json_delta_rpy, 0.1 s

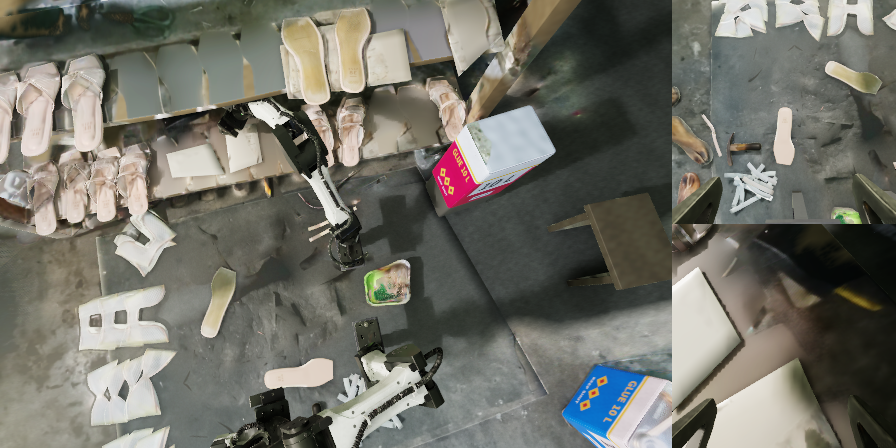R 315 -637 289, 63 -22 -75, -47 -87 -14, 94. L 278 230 514, 48 0 -88, -1 -100 0, 94. Camera 80 26 1294, -5 -23 -97, -98 19 0

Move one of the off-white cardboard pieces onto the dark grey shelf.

{"right": {"position": {"x": 2.0, "y": -3.7, "z": -7.2}, "rotation": {"roll": 0.0, "pitch": 0.1, "yaw": -0.1}}}
